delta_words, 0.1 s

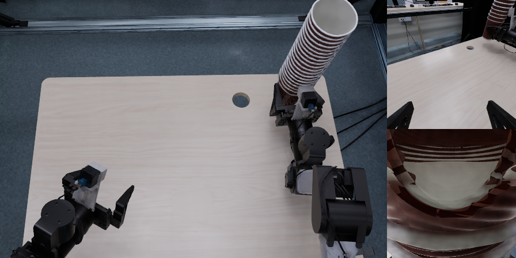R 290 972 630, -13 -14 98, 99 -1 13, 77. L -133 931 359, 46 30 84, 88 -1 -48, 94. Camera 1091, 4 89 46, 100 -4 0

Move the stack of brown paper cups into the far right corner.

R right 22 down 26 away 3 tipnear 4 cw 2 close 2 L right 0 tipaway 0 open 1
